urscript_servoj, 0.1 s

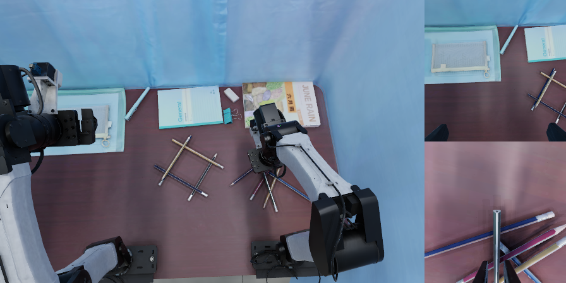R joints 11 88 53 -54 0 -2, 247 -181 47, 2 0 -100, 23 -97 0, 18. L joints 12 76 99 -84 7 10, 273 267 313, 50 -1 -87, -1 -100 1, 95. Camera 15 -13 867, 35 -2 -93, -4 -100 1
servoj([0.1998, 1.5344, 0.9236, -0.9354, 0.0030, -0.0412]) # right
rq_move(207) # right
servoj([0.2134, 1.3200, 1.7192, -1.4624, 0.1254, 0.1793]) # left
rq_move(0) # left

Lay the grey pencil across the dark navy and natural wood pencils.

servoj([0.1901, 1.5181, 0.9158, -0.9239, -0.0005, -0.0471]) # right
rq_move(206) # right
